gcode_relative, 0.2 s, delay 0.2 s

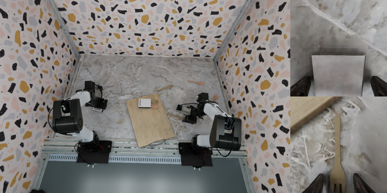R 199 -258 16, 11 40 -91, 96 -29 -1, 49. L 277 322 15, 24 -5 -97, -17 -99 1, 91. Camera -190 14 960, 50 -1 -87, 2 -100 2

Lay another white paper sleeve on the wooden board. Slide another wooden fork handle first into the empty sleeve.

T1 G91 G1 X0.2 Y-0.6 Z-0.6 A0.1 B0.0 C-0.1 S9.0
T2 G91 G1 X0.0 Y0.0 Z0.0 A0.0 B0.0 C0.0 S64.6
